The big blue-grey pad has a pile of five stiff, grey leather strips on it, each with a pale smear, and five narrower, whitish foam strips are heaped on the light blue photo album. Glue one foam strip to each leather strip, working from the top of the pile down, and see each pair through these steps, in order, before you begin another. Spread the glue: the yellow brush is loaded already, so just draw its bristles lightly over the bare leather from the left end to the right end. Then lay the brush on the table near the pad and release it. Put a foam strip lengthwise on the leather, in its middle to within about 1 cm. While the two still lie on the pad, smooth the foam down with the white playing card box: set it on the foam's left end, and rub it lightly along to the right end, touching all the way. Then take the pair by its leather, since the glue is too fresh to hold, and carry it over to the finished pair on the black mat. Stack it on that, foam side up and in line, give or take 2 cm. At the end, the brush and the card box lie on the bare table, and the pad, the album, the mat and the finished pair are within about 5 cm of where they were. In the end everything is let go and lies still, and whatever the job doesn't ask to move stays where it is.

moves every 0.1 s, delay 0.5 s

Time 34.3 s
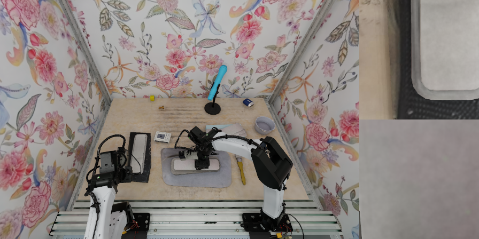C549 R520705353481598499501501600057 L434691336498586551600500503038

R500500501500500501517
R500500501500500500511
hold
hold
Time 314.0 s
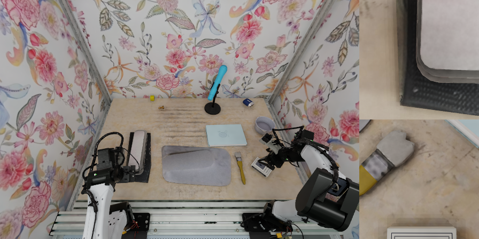C549 R601687356459582540571501570082 L433687332497589546600501505090

L501496506504501500500
L500498504
L500499502
hold
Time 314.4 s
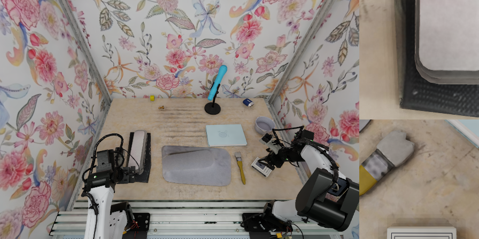C549 R601687356459582540571501570082 L433687333498588548600501503090

hold
hold
hold
hold
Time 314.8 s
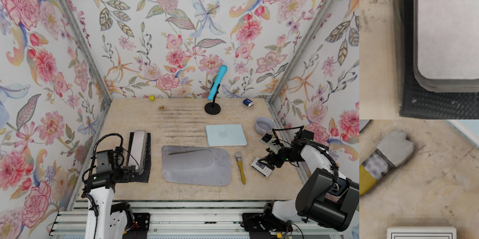C549 R601687356459582540571501570082 L433686334498586551600500503090

hold
hold
hold
hold
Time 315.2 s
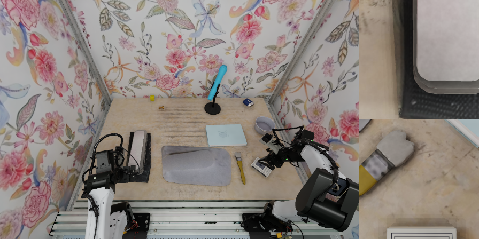C549 R601687356459582540571501570082 L433686334498586551600500502090

hold
hold
hold
hold
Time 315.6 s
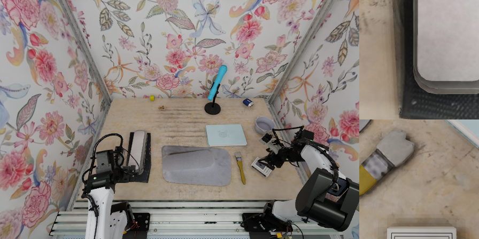C549 R601687356459582540571501570082 L433686334498586551600500503090

hold
